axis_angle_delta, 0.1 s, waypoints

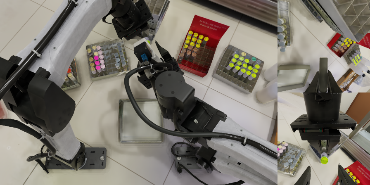R 278 -27 239, 95 26 -20, 32 -86 40, 44. L 350 -11 213, 12 -40 -91, 34 -84 42, 13. Camera 4 1 710, 31 1 -95, 0 -100 -1

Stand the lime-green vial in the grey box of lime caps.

right position: 1.0 0.3 -0.4; rotation: -0.66 0.64 -0.39 0.6; gripper: 4.4
left position: 0.0 0.0 0.0; rotation: 0.41 -0.90 -0.12 0.6; gripper: 0.7
